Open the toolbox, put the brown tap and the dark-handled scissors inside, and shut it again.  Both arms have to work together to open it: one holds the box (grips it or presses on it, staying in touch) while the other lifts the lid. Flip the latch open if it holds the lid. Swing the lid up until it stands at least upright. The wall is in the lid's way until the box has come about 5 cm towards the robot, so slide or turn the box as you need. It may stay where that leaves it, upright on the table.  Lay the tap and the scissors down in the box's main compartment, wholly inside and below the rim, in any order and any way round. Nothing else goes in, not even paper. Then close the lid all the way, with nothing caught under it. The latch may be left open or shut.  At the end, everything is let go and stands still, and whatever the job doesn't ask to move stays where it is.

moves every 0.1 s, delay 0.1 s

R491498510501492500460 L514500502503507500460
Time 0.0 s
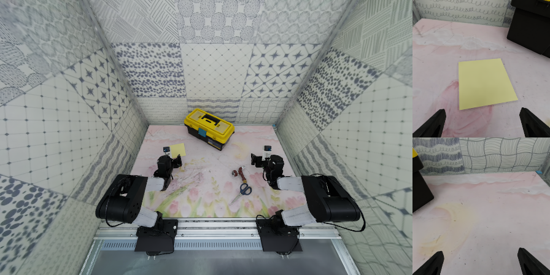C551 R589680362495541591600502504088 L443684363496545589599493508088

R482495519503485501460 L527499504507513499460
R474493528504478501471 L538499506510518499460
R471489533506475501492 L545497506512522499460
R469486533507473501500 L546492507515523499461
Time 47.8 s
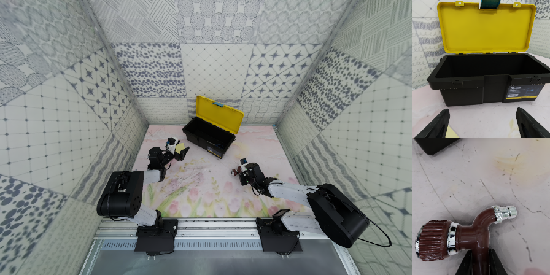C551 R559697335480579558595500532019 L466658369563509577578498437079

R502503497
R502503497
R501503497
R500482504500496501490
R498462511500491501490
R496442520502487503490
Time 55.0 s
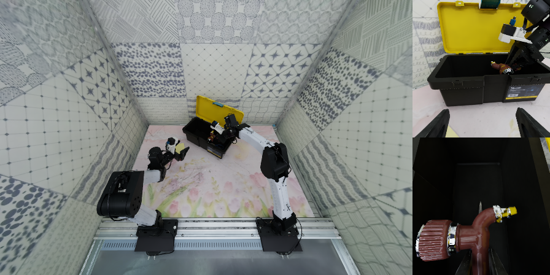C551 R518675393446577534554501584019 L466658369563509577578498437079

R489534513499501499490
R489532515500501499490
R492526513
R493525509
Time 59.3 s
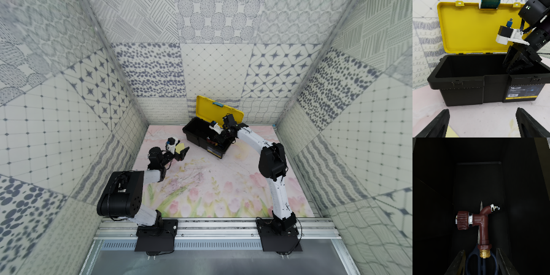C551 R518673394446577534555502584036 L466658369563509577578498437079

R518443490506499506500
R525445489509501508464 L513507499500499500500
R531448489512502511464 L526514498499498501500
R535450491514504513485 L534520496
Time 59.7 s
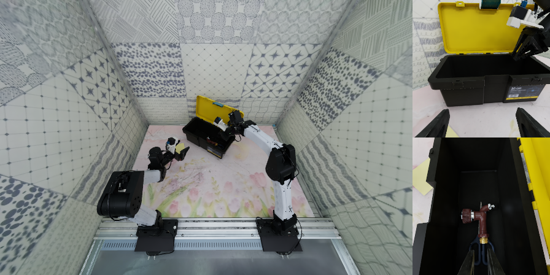C551 R524663390443574536556503583008 L468659369562509578578499438079

R538450499517504514500 L535523495498497501500
R538451503519504514500 L530520497499495500500
R540455502518503514500 L529518499500493500500
R528460503516502511500 L519511500501494500500
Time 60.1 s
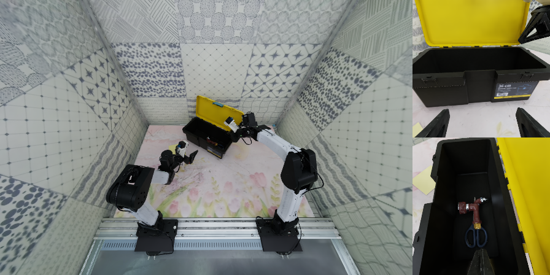C551 R537657386439566544560502580000 L481666367563513577577498437079

R528461504516501511500 L519511500501494500500
R531461504516501511500 L521512499501494500500
R538463501516502511500 L528516498501494500500
R531463502515502509500 L523512498501496500500
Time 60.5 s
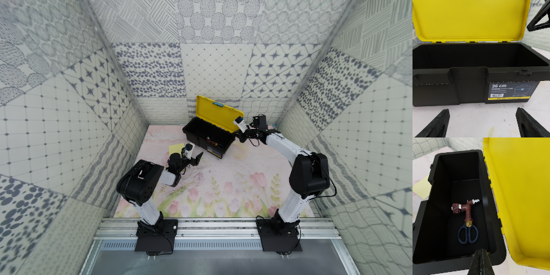C551 R548654386435557551563502578000 L489671366560514579580499440079

R530462509517502509500 L521508501502495499500
R529461515517501511500 L523505504503494499500
R534463518518502512500 L530509504502494499500
R528468514515502509500 L524506501502496499500
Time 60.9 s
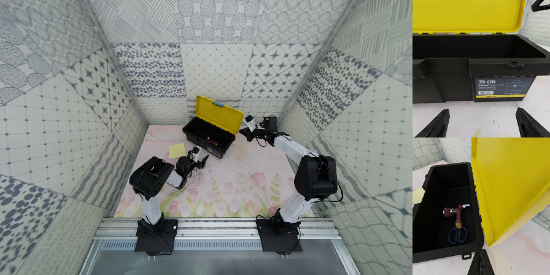C551 R558650389433546559566501575000 L498677364558516580581500441079

R521474522514502509500 L517503505502496498500
R513478531513501509500 L514501509502495498500
R513480540513502510500 L518503510502496498500
R512480533512502508500 L516503506
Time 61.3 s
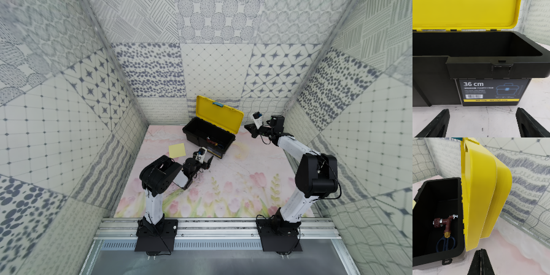C551 R565647396432535565569500573000 L504680365556516581582500443079

R510473535513503508500 L513502506
R505467539515504508500 L510500510
R501466544516504508500 L511499512
R502473536513504507500 L511502508
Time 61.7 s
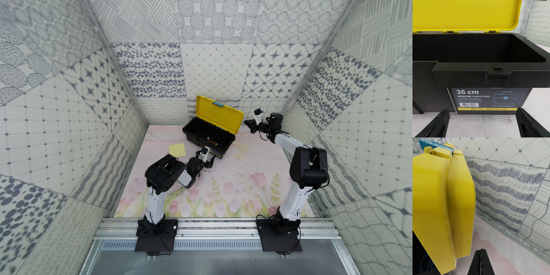C551 R567646408432525569571501570000 L508680368555514583583500445079

R497476527512505507500 L509505506
R491474520512505507500 L509508505
R487472517512505506500 L508508505
R488472516512505506500 L507508504
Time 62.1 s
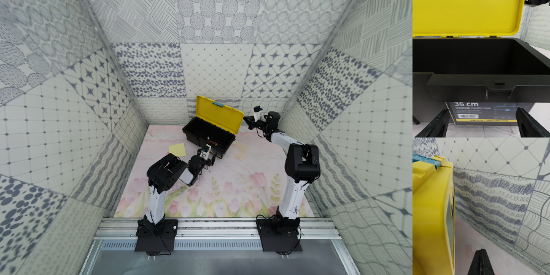C551 R566645415433517572573502568000 L510679371554512583584500445079

R492473515511505505500 L507507503
R497475514510505504500 L506507503
R498477512510505504500 L506507502
R497478511510504503500 L506507502
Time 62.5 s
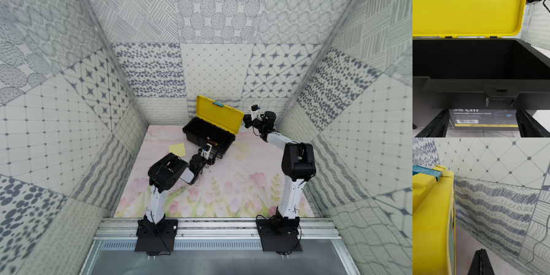C551 R562643418434511574575502567000 L511679373554513583584500445079

R496479510509504503500 L506507502
R496480510509504503500 L506507502
R499480508508503502500 L505507500
R501480506507503502500 L504507499
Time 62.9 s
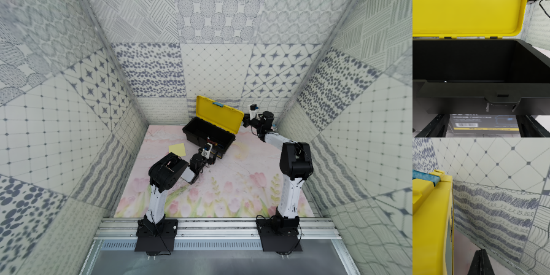C551 R560642420435507575576502565000 L512679373554513583584500445079

R503481505507503501500 L504507499
R503481504507503501500 L504507499
R503482504506502501500 L503505499
R502482503506502501500 L502503499
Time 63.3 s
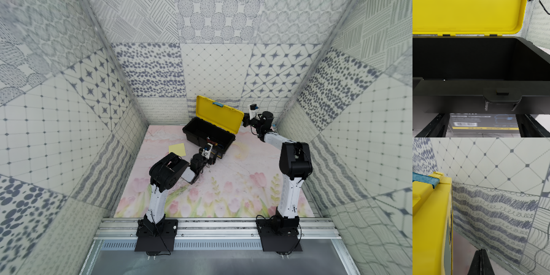C551 R560641421435506576576502565000 L512681373555514583583500445079

R502485503505502500500
R501490502504501500500
R501494501
R500496500
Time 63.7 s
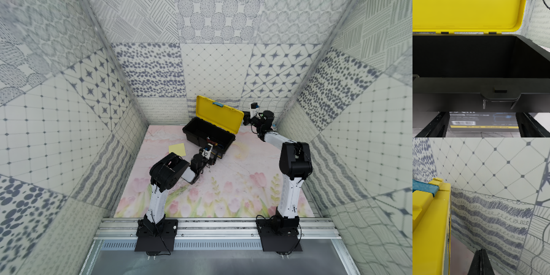C551 R561638422436502577577499564000 L513681373555515582583500445079

hold
hold
hold
R492496488499500499500
R484492476497501498500
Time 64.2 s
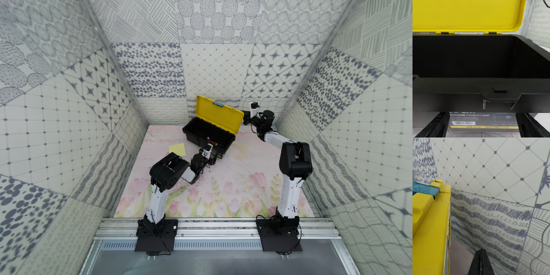C551 R560637422437501577577499563000 L513681373555515582583500445079

R483491475497501498500
R479482468497501497500
R472477462497499495500
R466478459497497494500
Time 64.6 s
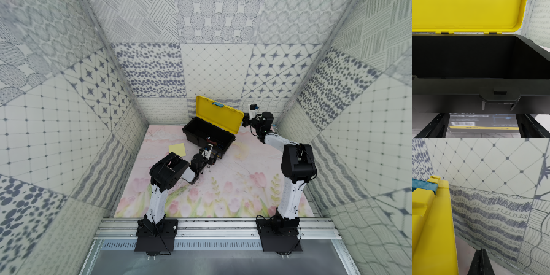C551 R560638417442507581581501558000 L513681373555515582583500445079

R457480454495495493500
R454486451494495492500
R453492449491495492500
R451500447489494492500
